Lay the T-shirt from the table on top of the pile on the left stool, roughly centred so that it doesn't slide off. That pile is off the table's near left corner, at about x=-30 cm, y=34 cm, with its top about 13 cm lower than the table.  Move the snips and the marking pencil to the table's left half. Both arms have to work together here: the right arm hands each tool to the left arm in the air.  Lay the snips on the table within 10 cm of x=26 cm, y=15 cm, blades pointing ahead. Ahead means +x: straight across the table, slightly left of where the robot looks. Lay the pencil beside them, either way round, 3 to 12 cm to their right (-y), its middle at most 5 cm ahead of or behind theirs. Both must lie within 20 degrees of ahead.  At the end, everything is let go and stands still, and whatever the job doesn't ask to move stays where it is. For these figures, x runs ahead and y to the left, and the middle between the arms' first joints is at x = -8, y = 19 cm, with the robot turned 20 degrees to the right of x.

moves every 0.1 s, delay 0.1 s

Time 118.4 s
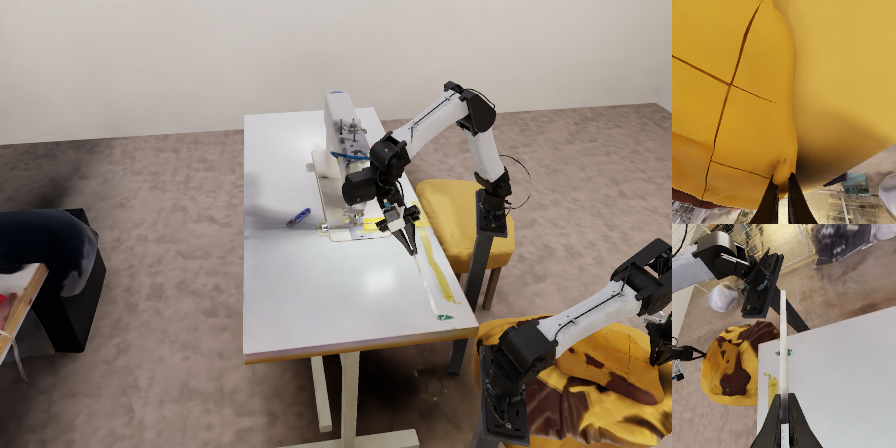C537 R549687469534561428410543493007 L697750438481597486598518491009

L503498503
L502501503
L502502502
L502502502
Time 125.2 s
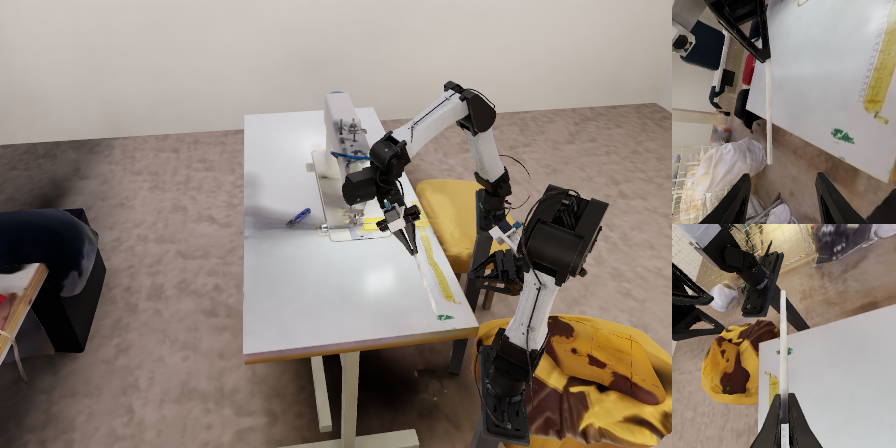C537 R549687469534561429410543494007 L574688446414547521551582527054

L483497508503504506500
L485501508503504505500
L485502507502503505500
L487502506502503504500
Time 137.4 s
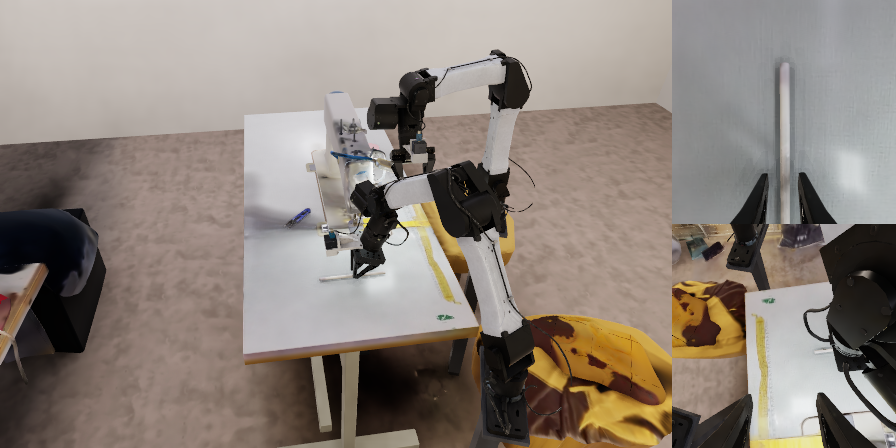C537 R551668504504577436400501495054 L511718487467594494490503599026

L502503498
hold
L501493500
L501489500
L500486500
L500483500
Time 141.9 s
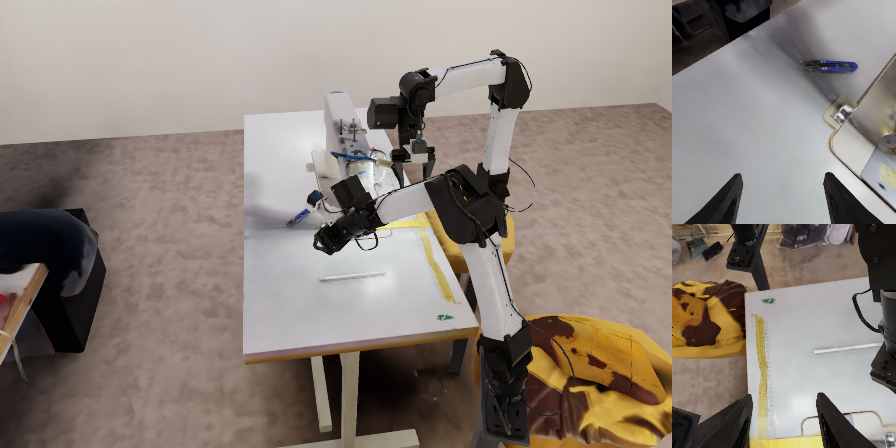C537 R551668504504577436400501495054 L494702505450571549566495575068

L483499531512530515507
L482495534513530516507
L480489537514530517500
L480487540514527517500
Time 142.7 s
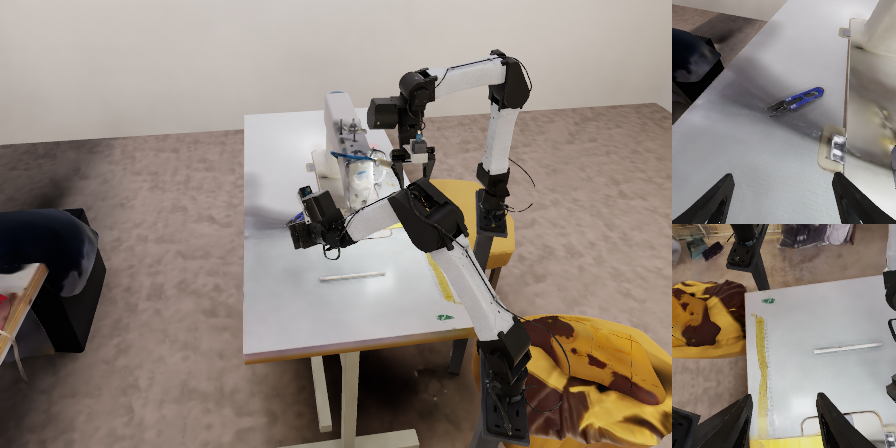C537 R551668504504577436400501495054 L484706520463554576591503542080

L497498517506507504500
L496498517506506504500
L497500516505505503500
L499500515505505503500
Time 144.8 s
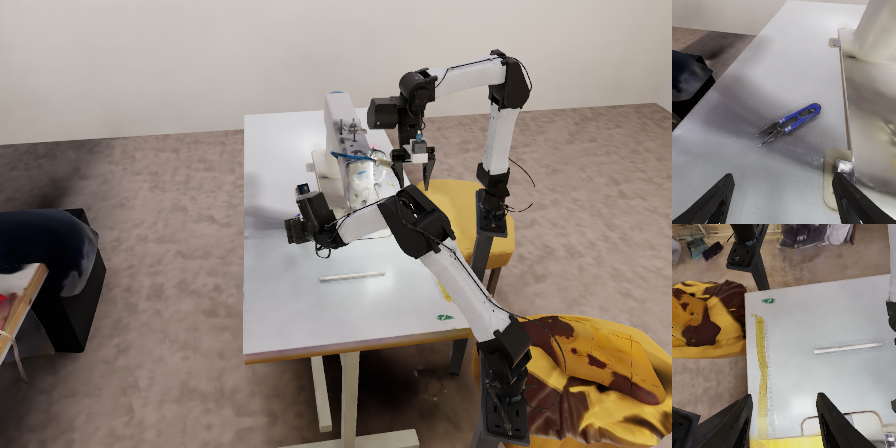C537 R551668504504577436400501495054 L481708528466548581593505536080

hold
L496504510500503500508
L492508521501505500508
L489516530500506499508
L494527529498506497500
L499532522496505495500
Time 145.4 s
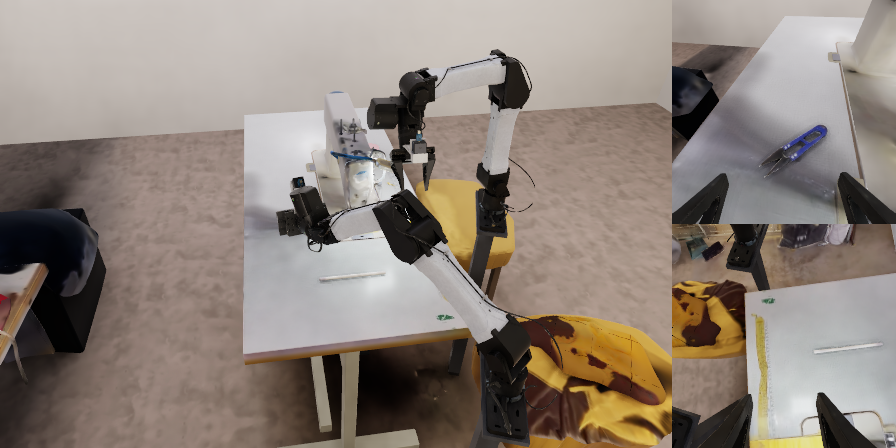C537 R551668504504577436400501495054 L476707535467543584594507533090

L502531517495503494500
L501525513495501495500
L500520511496500496500
L500518508496500496500
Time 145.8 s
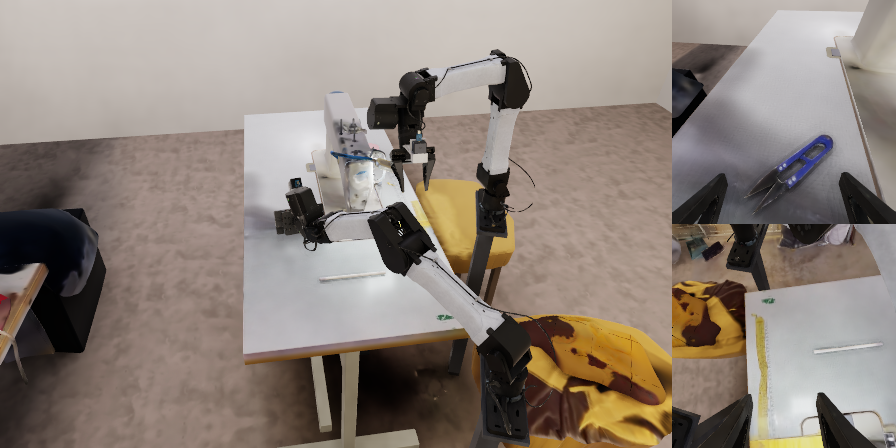C537 R551668504504577436400501495054 L475712543471544585595507529091

L501519504496499496500
L501521501495499496500
L501522500495499495500
L499521502496498496500
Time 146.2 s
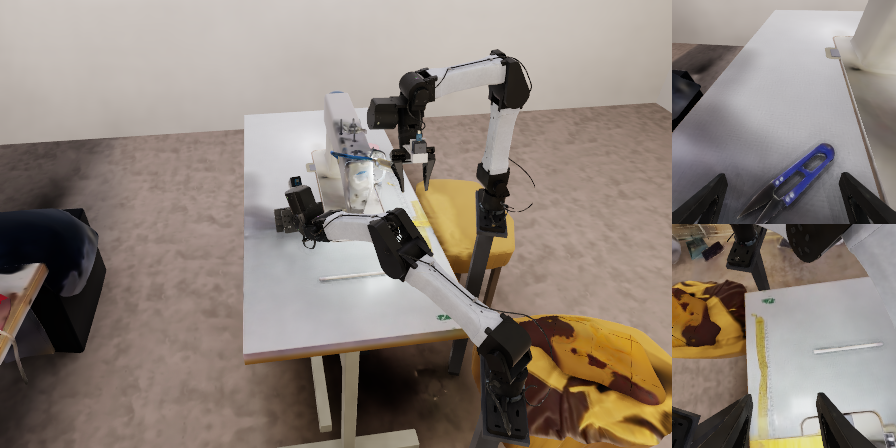C537 R551668504504577436400501495054 L475713546472544585596506528091

L499520501496498496500
L501521499496498496500
L501521497496498496500
L501518496496498496483
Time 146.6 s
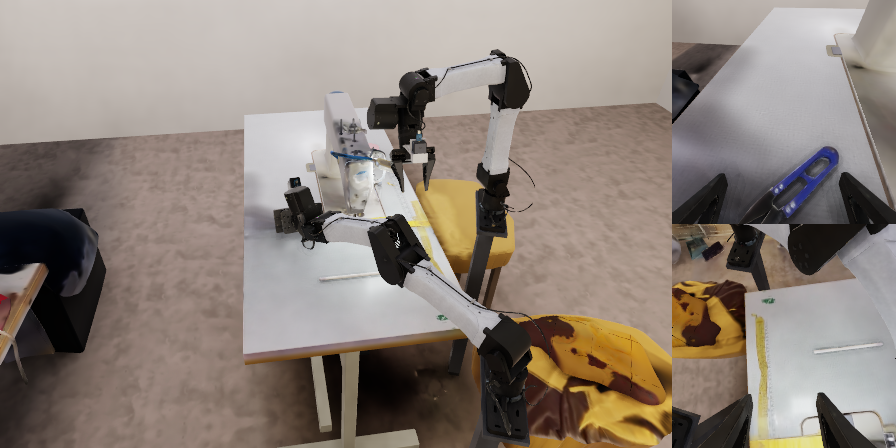C537 R551668504504577436400501495054 L474715547473544585596506528091

L500515496497498497483
L500513497497498497490
L500512497497498497500
L500512497497498497500
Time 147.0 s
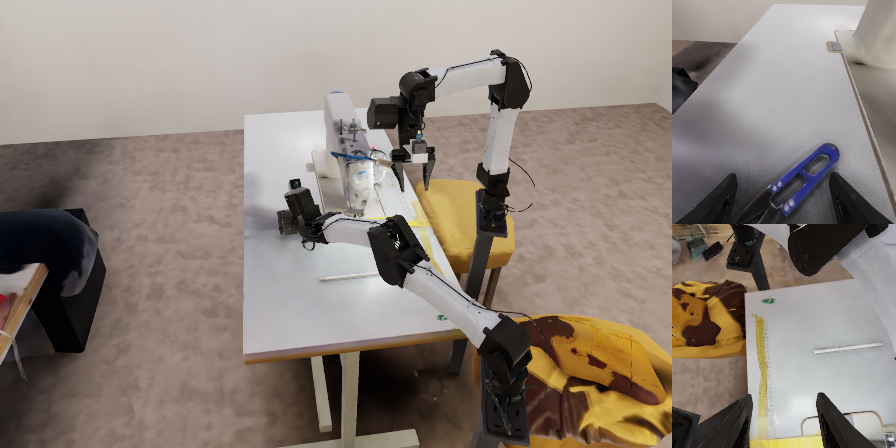C537 R551668504504577436400501495054 L475716547473545585596506527075

L500512497497498497500
L500509497498498498481
L500505498499499499481
L500504499499499499490
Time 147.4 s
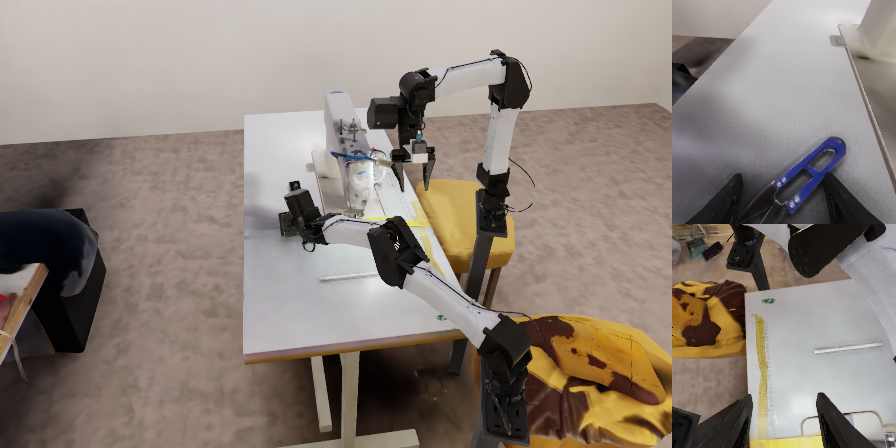C537 R551668504504577436400501495054 L474718547472547584596506529061

L501504499
L501504499
L501504499
L501504499499500498482
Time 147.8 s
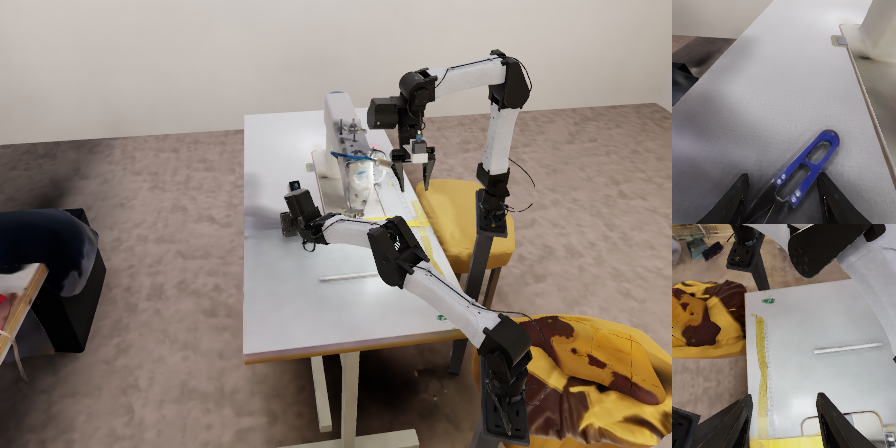C537 R551668504504577436400501495054 L474718547472547584596506529056

L501504499499500499482
L502504499499500499491
L502505499
L502505499
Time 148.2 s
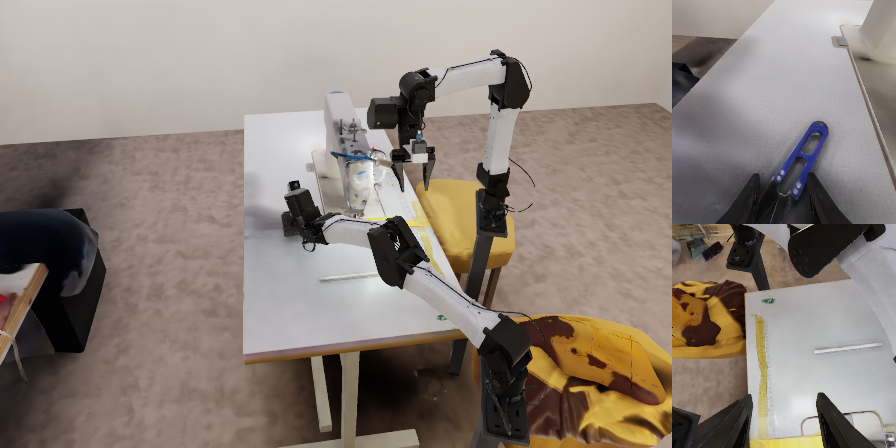C537 R551668504504577436400501495054 L474718547472546584595506529039

L502505499
L502505499499500499484
L502505499499500499484
L502506498498500498491
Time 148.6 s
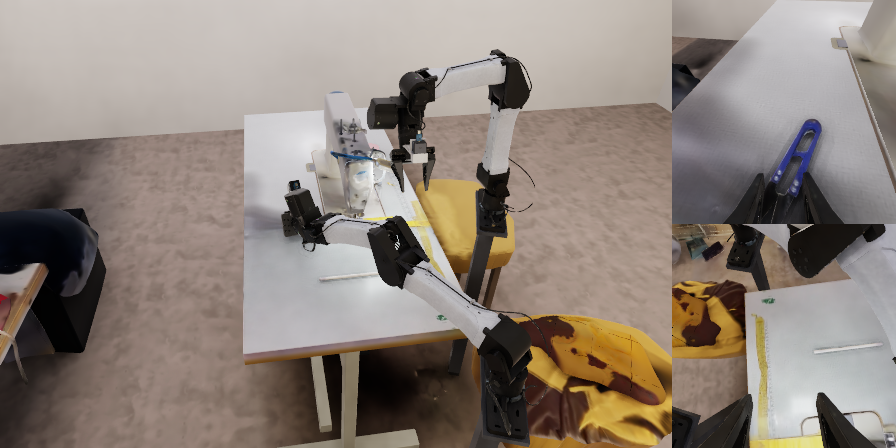C537 R551668504504577436400501495054 L474718547471545584595506529029

L502507497498500498500
L502506497498500498500
L502506497498500498500
L502505497498500498476
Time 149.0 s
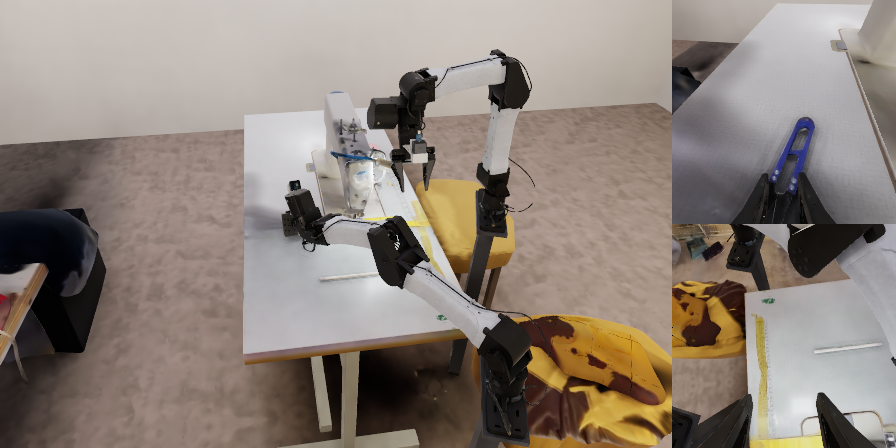C537 R551668504504577436400501495054 L474717547471544585595507529025

L502505497498500498476
L501505497498500498477
L501505498498500498477
L501504498498500498477
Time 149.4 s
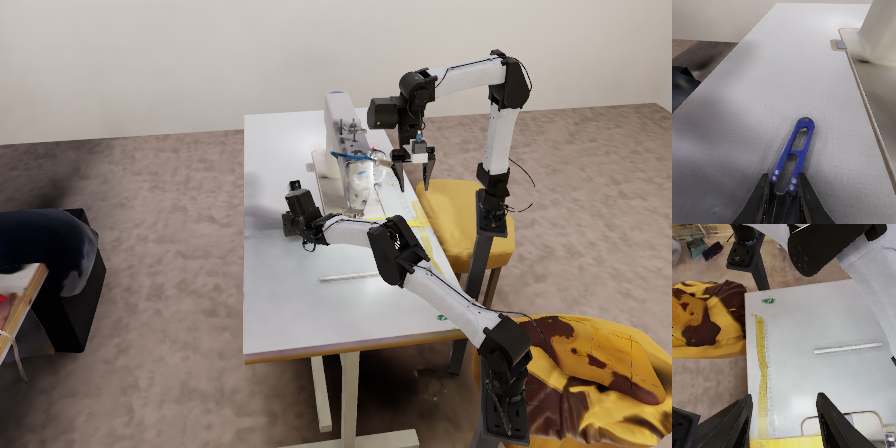C537 R551668504504577436400501495054 L474717547471545585595506529025

L501504498
L501505498
L500504499
L500504499
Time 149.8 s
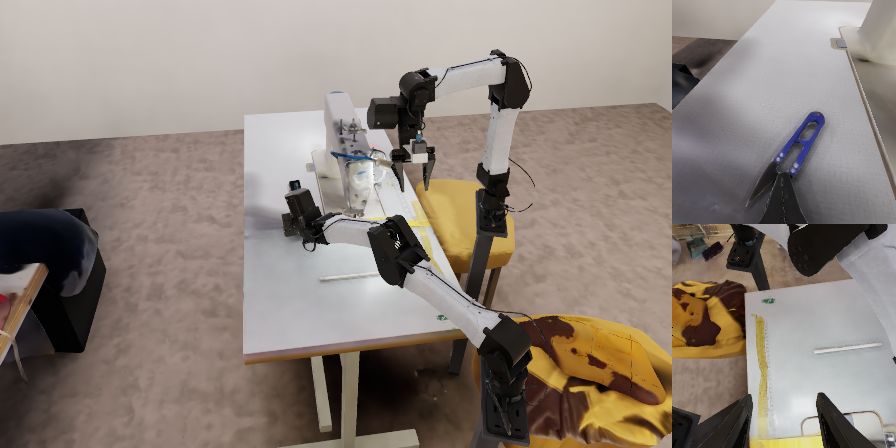C537 R551668504504577436400501495054 L474718547472546584595505529000

L500504499
L500504500
L499504500
L499503500
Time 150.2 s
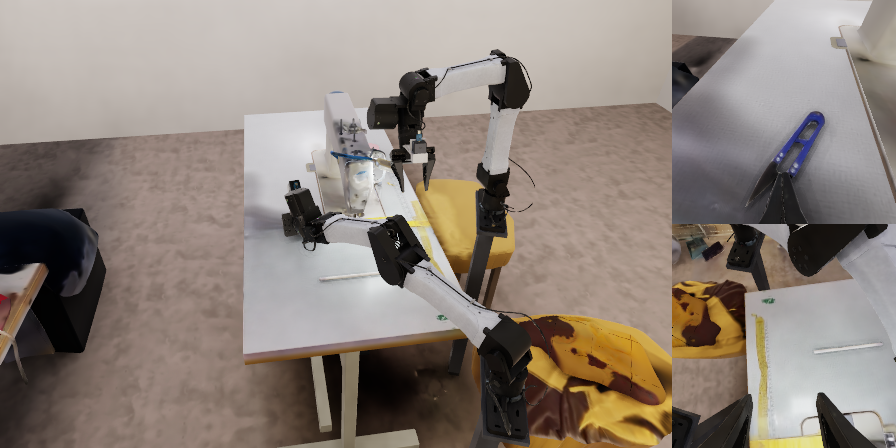C537 R551668504504577436400501495054 L474717547472547584595505529000

L500503500
L499503501
L499504501
L499503501
L499503500
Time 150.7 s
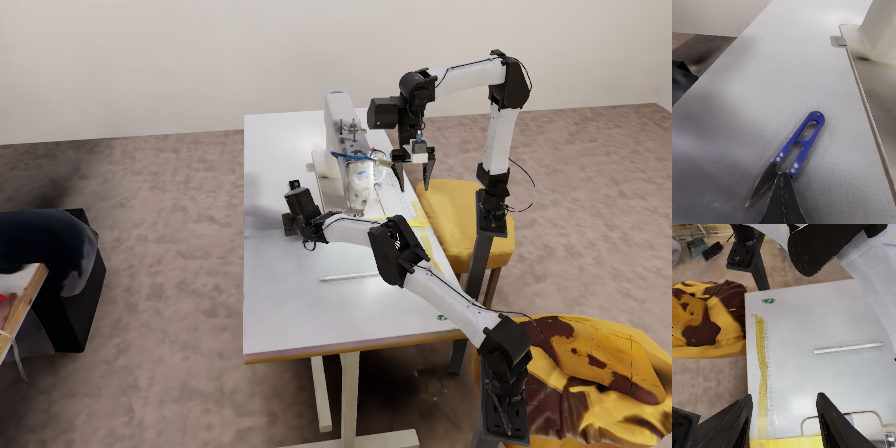C537 R551668504504577436400501495054 L475718546472547584596505529000

L499505500
L499508500
L500511500
L500512499
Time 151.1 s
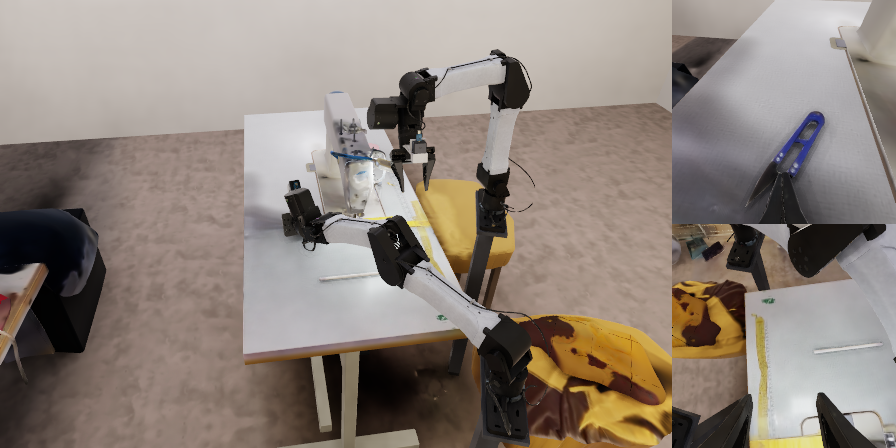C537 R551668504504577436400501495054 L474717547472546584596505529000

L500513496
L500512493
L500513489
L501513485497500498500
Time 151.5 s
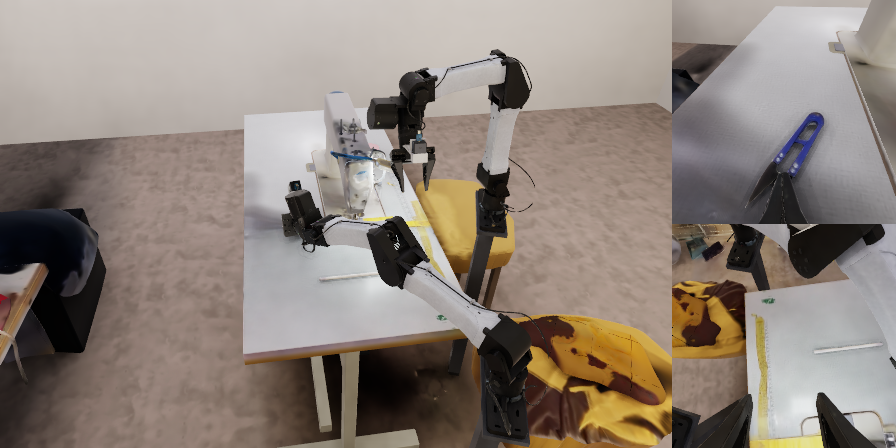C537 R551668504504577436400501495054 L474718547471543586596507529000

L501513481495500496500
L500513477494499495500
L498513474494499495500
L497513471494499496500
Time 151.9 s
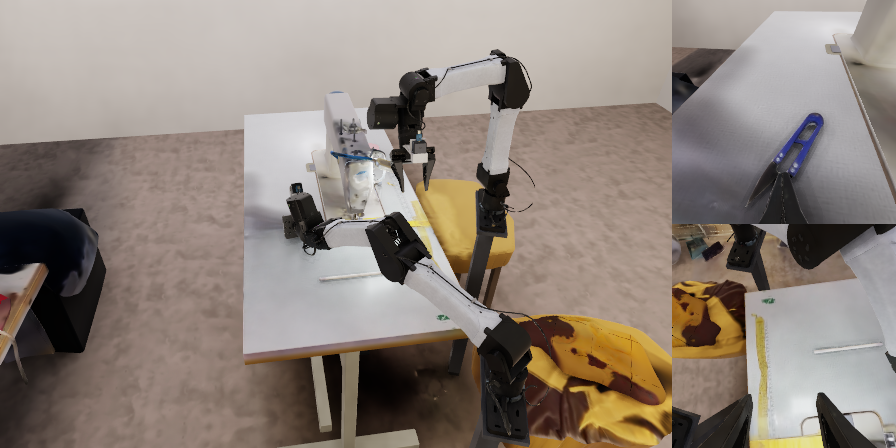C537 R551668504504577436400501495054 L475717546472541587596507528000

L495513470494498496500
L494512469494498497500
L493512469494498497500
L492512468494498497500
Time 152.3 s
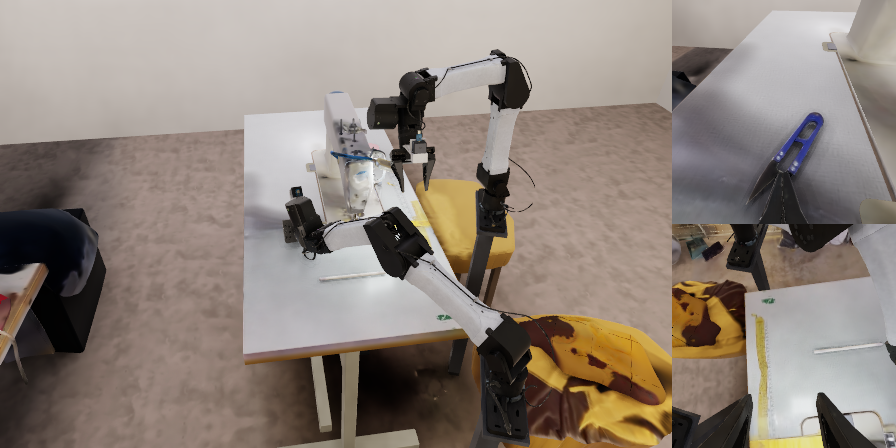C537 R551668504504577436400501495054 L476717541474541587596505526000

L492506472494497497500
L492499475493497497500
L493493480493497498528
L493487484494497498528
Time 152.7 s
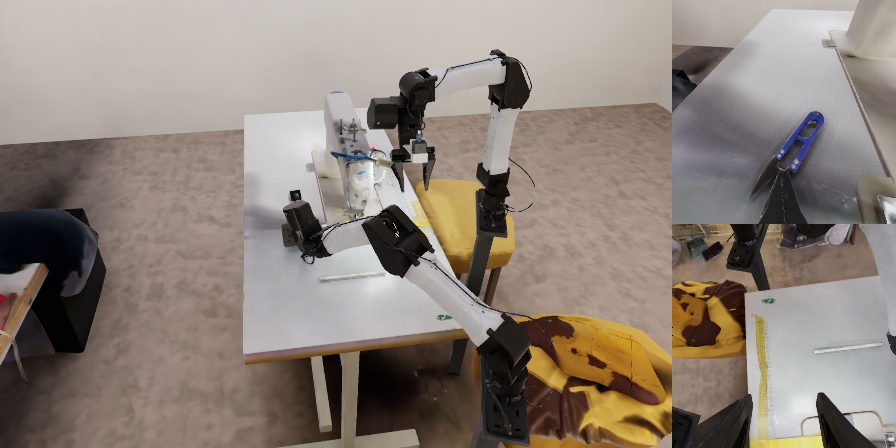C537 R551668504504577436400501495054 L476717537475542587597504525004

L493485487495496499540
L491484489496496500530
L489484490497496501519
L489484490498495501505
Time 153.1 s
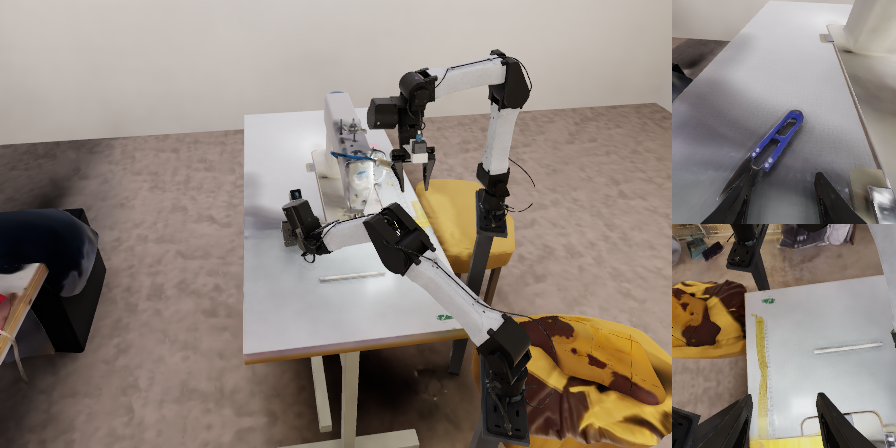C537 R551668504504577436400501495054 L477717536477545586597503524054

L489484491498495501500
L488484491498495501500
L488484491498495501500
L488484491498495501500
L489484492499496501500
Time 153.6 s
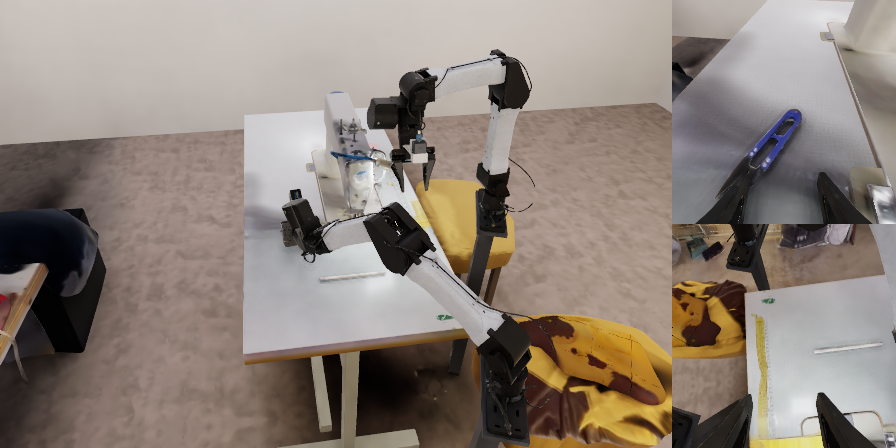C537 R551668504504577436400501495054 L477717536477546585597503525056

L490485494500497502500
L492485497502498502500
L495485501503500503500
L499487504503501503500
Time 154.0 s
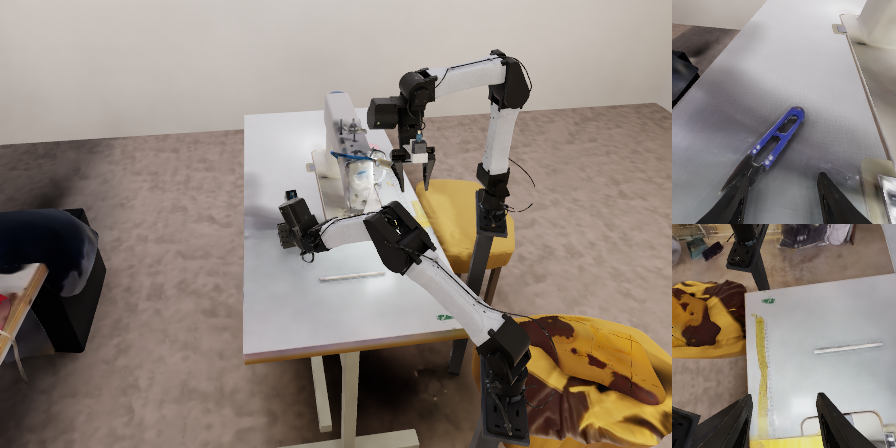C537 R551668504504577436400501495054 L474717532474550582596503529056

L501487506504501503500
L501487506504501503500
L500487506504501503500
L500487507503501503500
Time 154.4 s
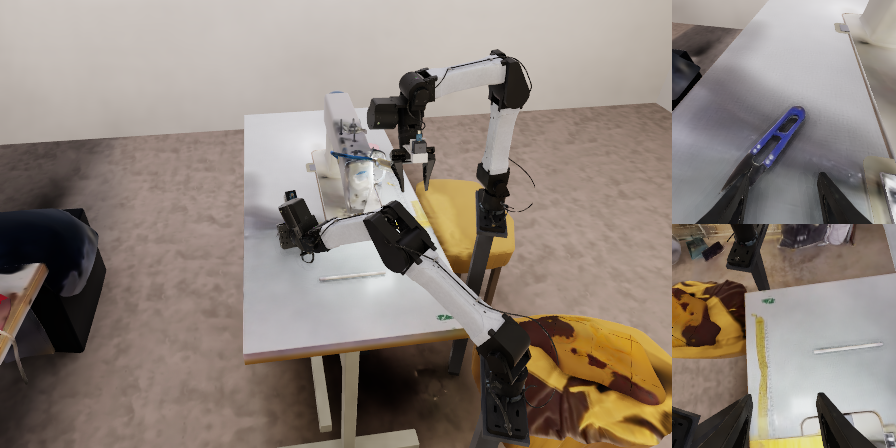C537 R551668504504577436400501495054 L474717532473551582596503529056

L500487506503501503500
L500488506503501503500
L499488506503501503500
L500488506503501503500
L499488505503501502500
L499489504503501502500
L498490504503501502500
L499491504502501502500
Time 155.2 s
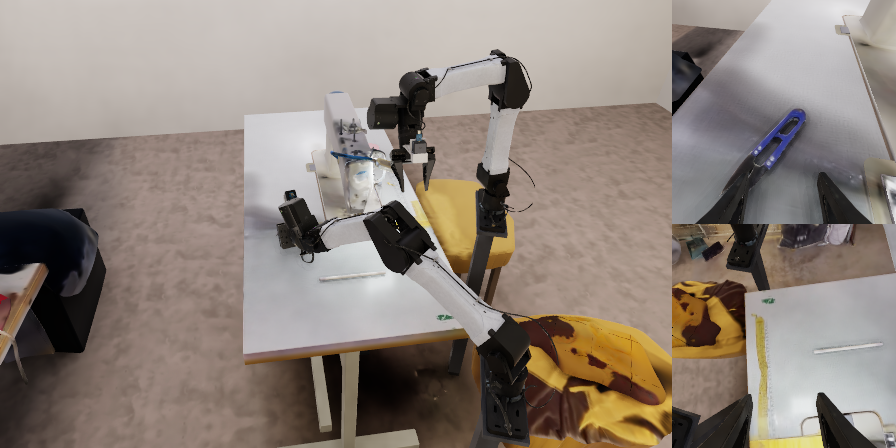C537 R551668504504577436400501495054 L474717532473550582595503530056

L499492503
L499493502
L499493502
L500494502
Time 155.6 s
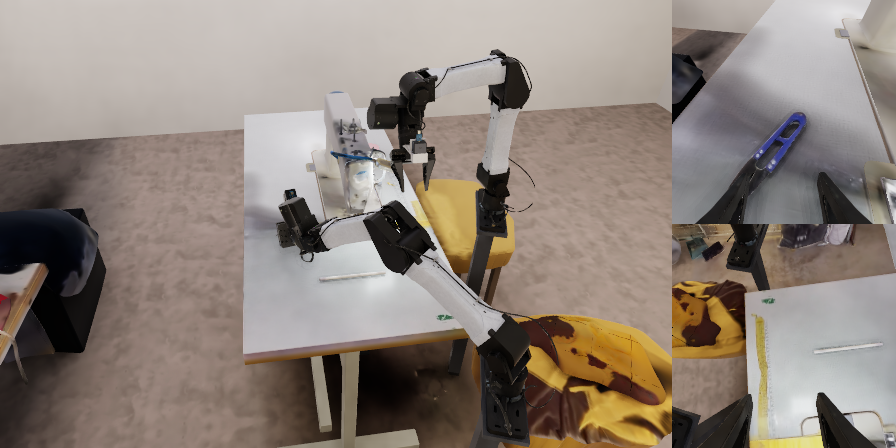C537 R551668504504577436400501495054 L473716533472549583595504530056

L501496501
L501498500
hold
hold
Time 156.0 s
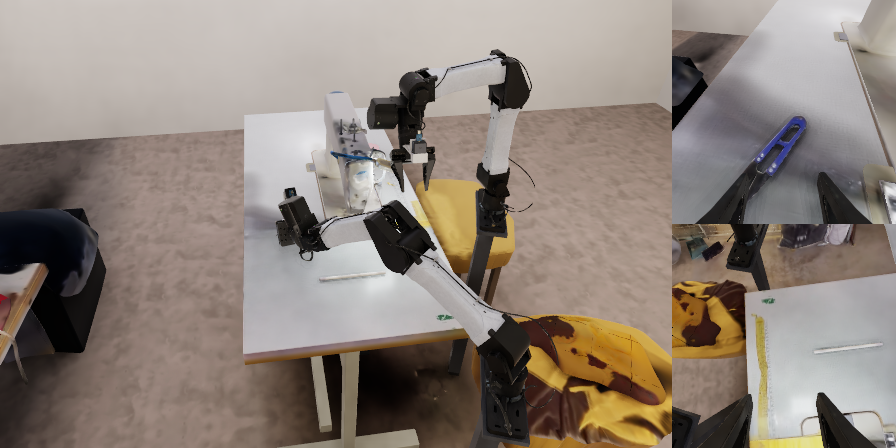C537 R551668504504577436400501495054 L473715533472548583595504529056

hold
hold
hold
L501502500
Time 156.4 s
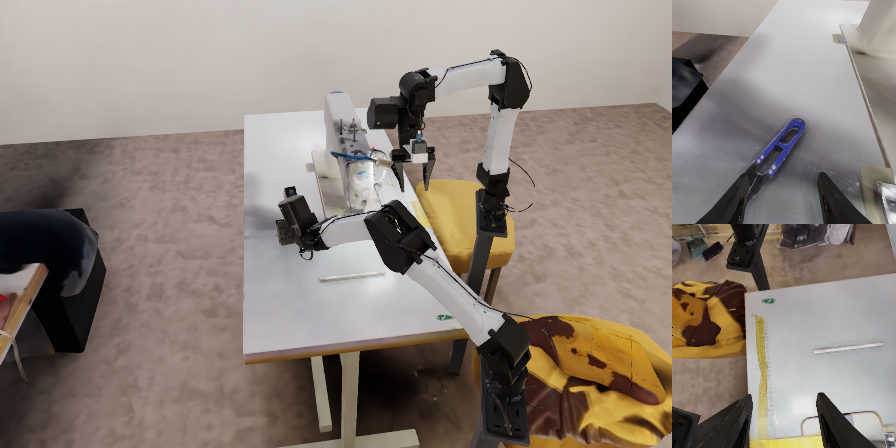C537 R551668504504577436400501495054 L473714533472548584596504529056

L501502500
L492502506500495500524
L485502512500491500524
L484504512500490500513
L490523512497492497512
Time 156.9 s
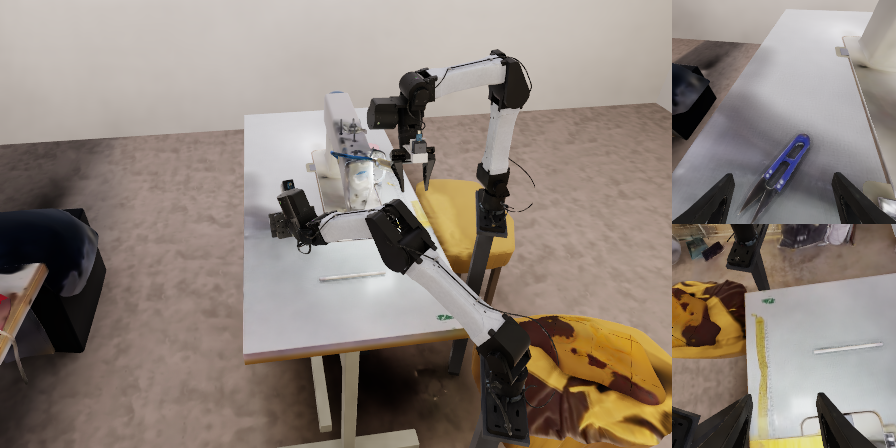C537 R551668504504577436400501495054 L470706536468543585594507532080

L496551509493495493512
L499563504491496491506
L501567501491496490500
L502562499491497491500
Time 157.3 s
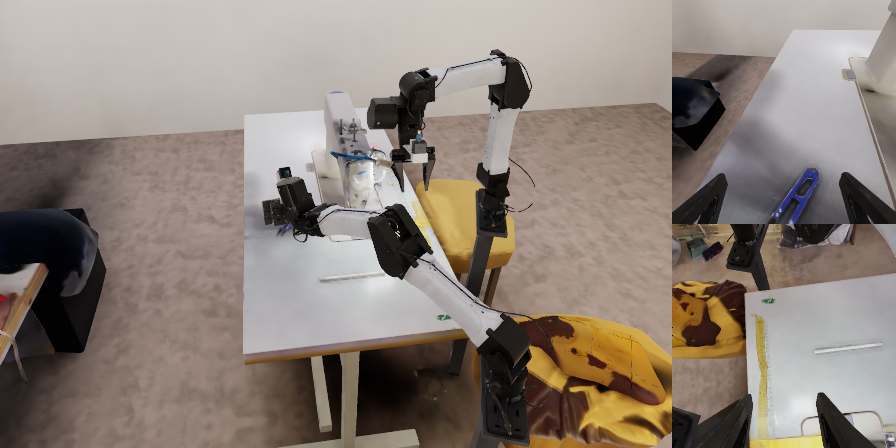C537 R551668504504577436400501495054 L467703541464540585593509535091

L501551501494497493500
L501549500494497494500
L503550499494497494500
L503551499494498494500
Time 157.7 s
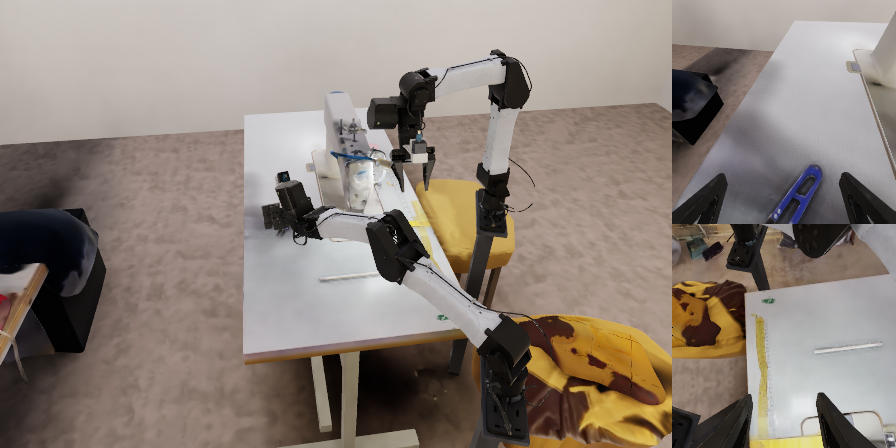C537 R551668504504577436400501495054 L466706542464541584593508536091

L504553498494498494500
L504554497494498494500
L504552496494498494483
L504549497494498494482
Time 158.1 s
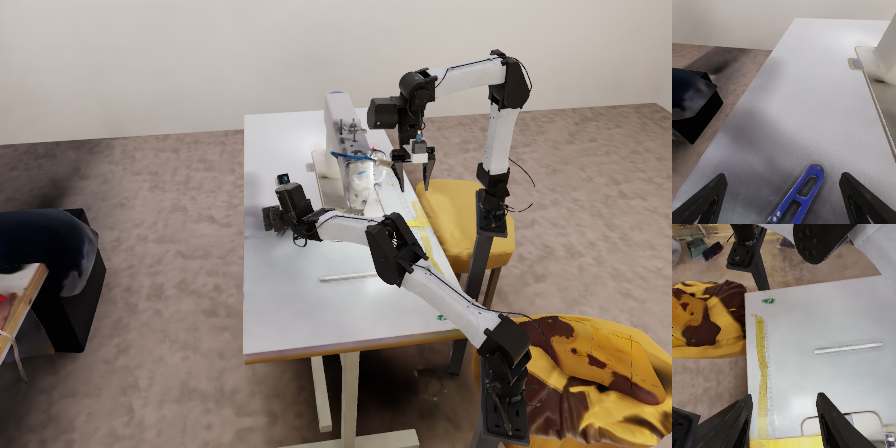C537 R551668504504577436400501495054 L466709542465542584593507536088

L504546497495498495490
L504544497495498495500
L504543497495498495500
L504543497495498495500
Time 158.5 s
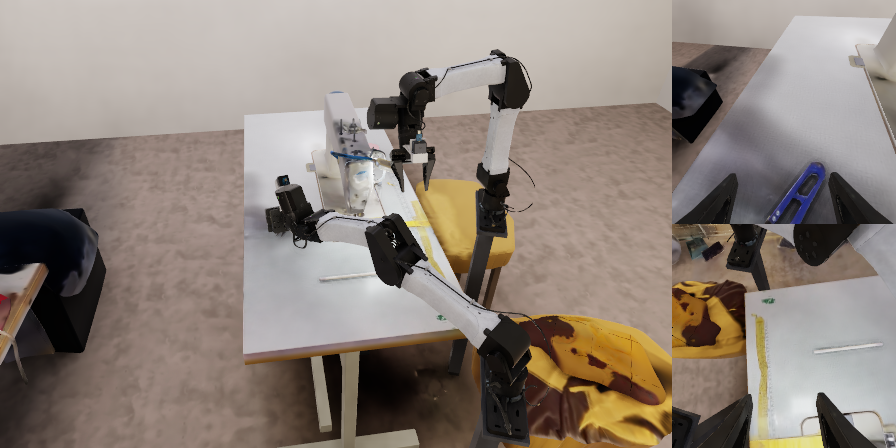C537 R551668504504577436400501495054 L466710542465542583593507536074

L504540497495498495481
L503530497496498496481
L501514498498499498490
L502508498
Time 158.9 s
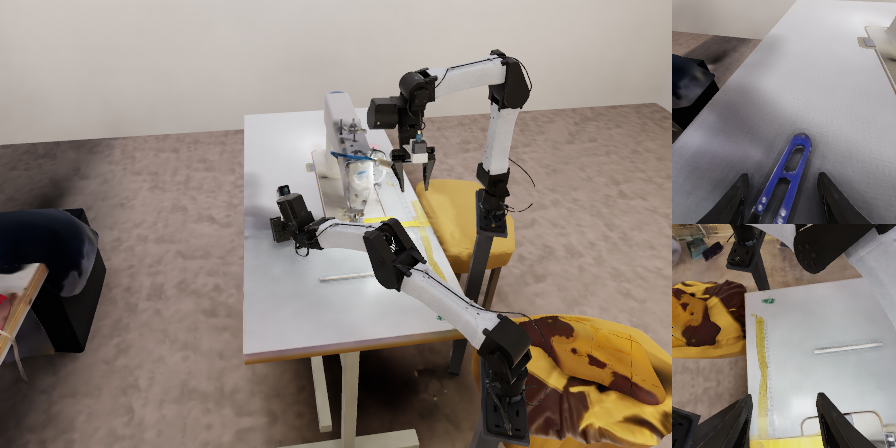C537 R551668504504577436400501495054 L466718542464546581593506537056

L502508498
L502508498
L502507498498500498484
L502508498498500498484
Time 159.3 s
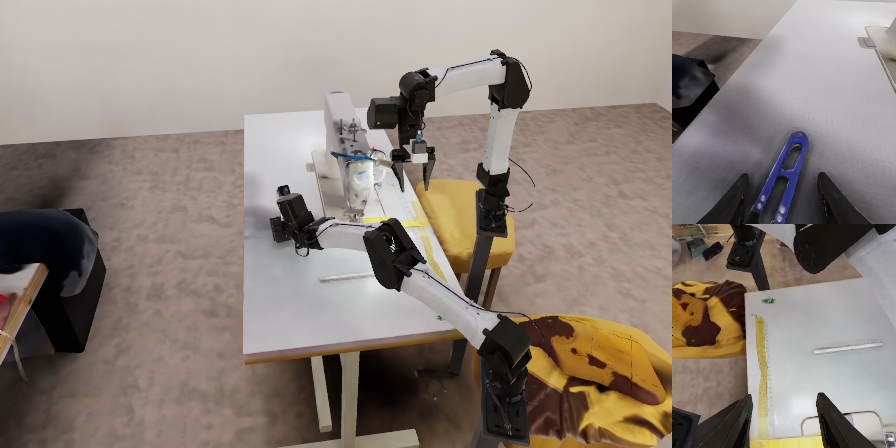C537 R551668504504577436400501495054 L466718542464546581593506537052

L502508499498500498492
L503507499
L503507499
L503507499
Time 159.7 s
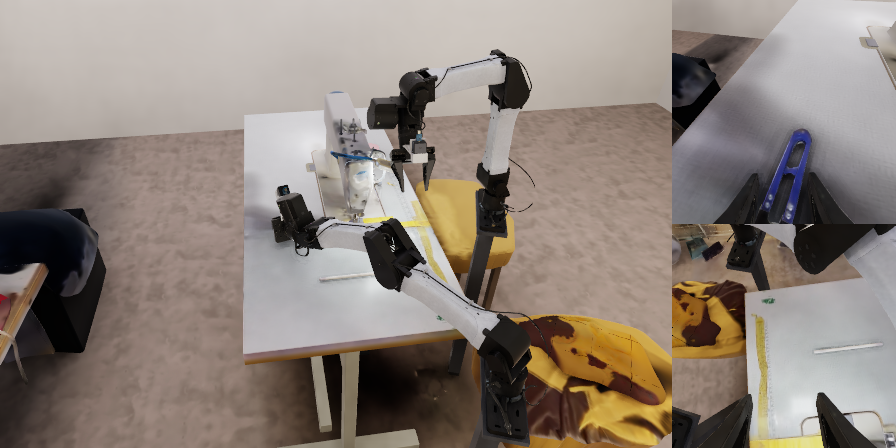C537 R551668504504577436400501495054 L466718542464546581592506538041

L503507499499501499488
L503507499499501499488
L503507499499501499494
L503507499
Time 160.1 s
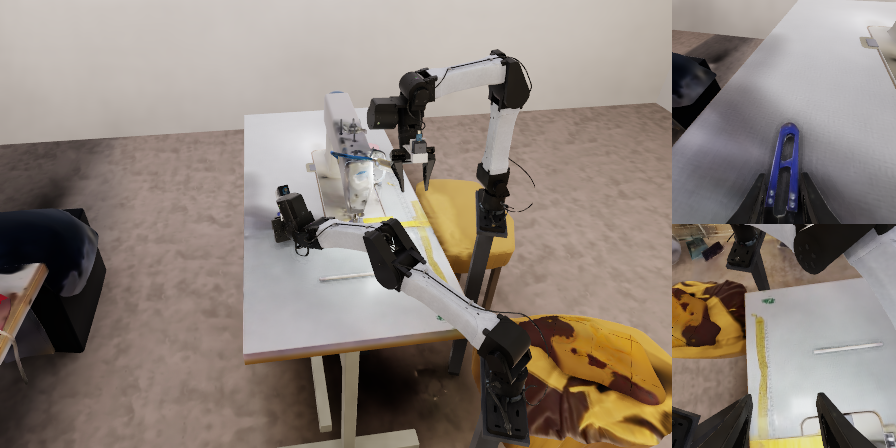C537 R551668504504577436400501495054 L466718541464546581592506538029

L503507499
L503507499
L503507499499501498471
L502506499498500498471
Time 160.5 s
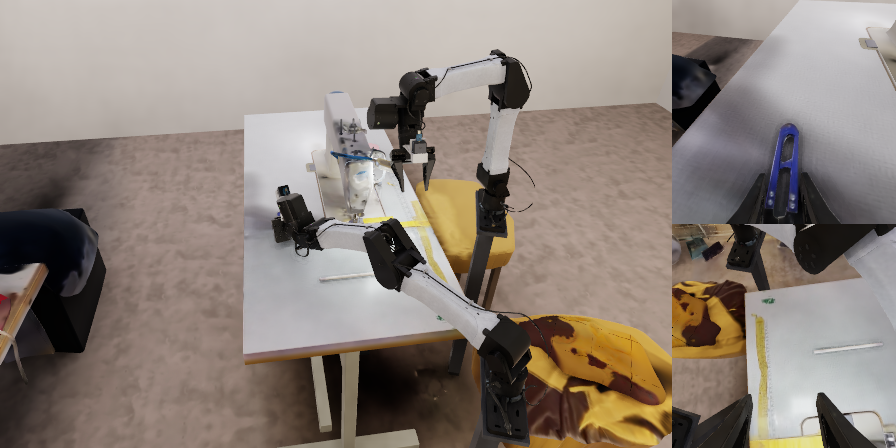C537 R551668504504577436400501495054 L466718542464545581592506538027

L502505499498500498476
L502505499499500498476
L502505499499500498476
L502505499
L502505499
L502504499
L502504499
L502504499
L502504499
L502504499
L502504499
L501504499
L502504499
L502504499
L502504499
L502504499
L505495496
L508486493
L516483482498503499490
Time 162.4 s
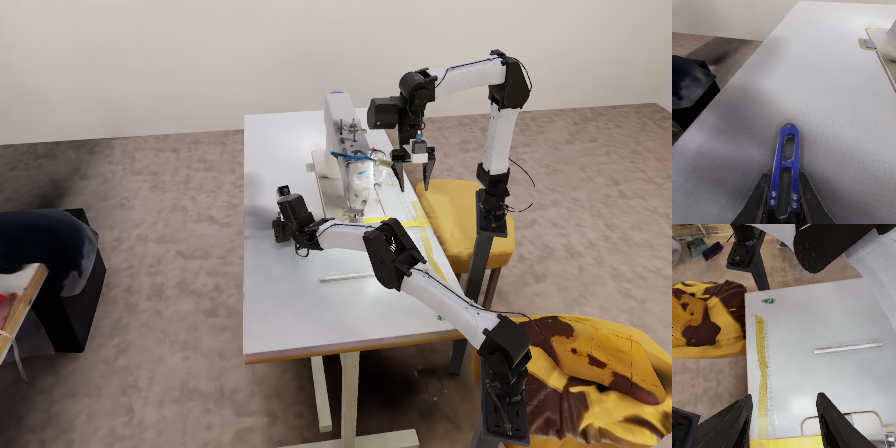C537 R551668504504577436400501495054 L467718541464546582593505538025

L520479475499506500490
L522479469501509502490
L520479467503511505490
L514480469504511507490
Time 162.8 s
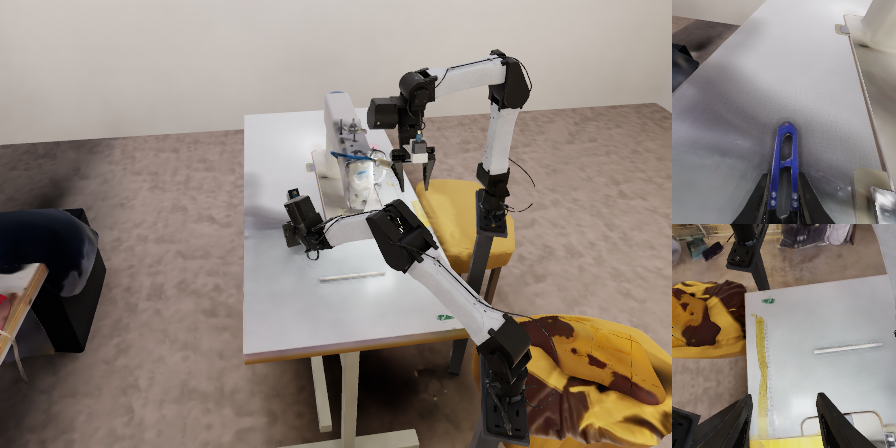C537 R551668504504577436400501495054 L478718534474551582595499531024

L513479469505512508490
L516479470505512509490
L516479472504511509490
L519478473505512510490
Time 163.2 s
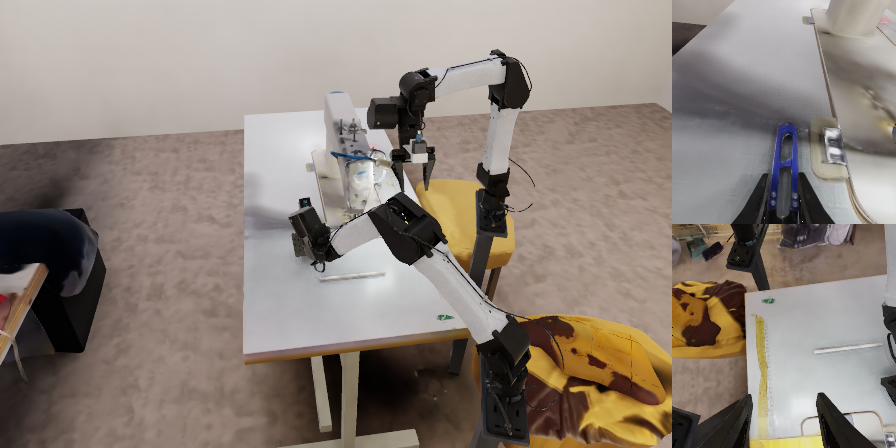C537 R551668504504577436400501495054 L487718523485550585598498518024

L521477474505513510490
L518476478505512510490
L513484481505509509490
L510491482504506508490
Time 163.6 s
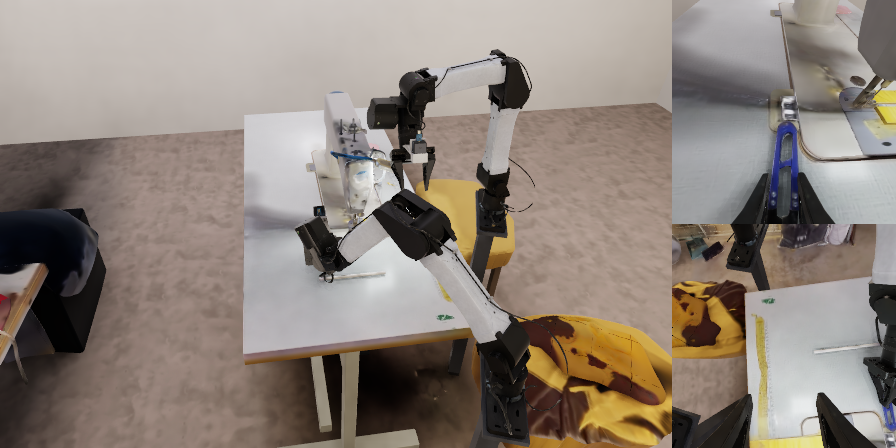C537 R551668504504577436400501495054 L497717515496549587600498506024

L505496485503503508490
L501501488503501507490
L496501492502499507490
L494500493500498505490
